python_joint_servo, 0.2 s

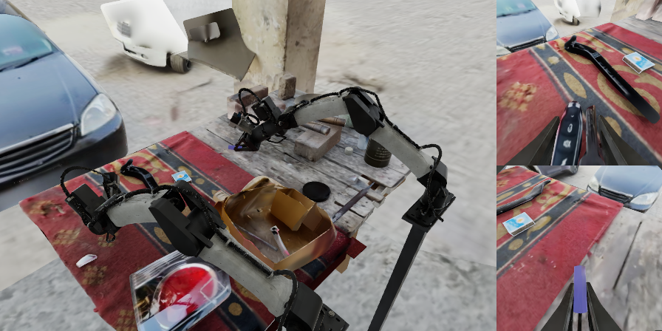R joints 19 149 122 -12 -13 -12, 626 -57 52, 63 45 -63, 59 -81 1, 16. L joints 20 153 125 -20 46 37, 632 409 45, 68 -51 -52, -59 -81 2, 53. Camera -166 640 758, 58 -55 -60, -69 -73 0
right.servo_j([0.327, 2.608, 2.123, -0.217, -0.225, -0.205])
right.gripper.move(0.016)
left.servo_j([0.342, 2.674, 2.180, -0.346, 0.795, 0.648])
left.gripper.move(0.053)

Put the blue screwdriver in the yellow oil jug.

right.servo_j([0.344, 2.503, 2.104, -0.293, -0.214, -0.191])
right.gripper.move(0.009)
left.servo_j([0.326, 2.553, 2.141, -0.380, 0.786, 0.634])
left.gripper.move(0.047)
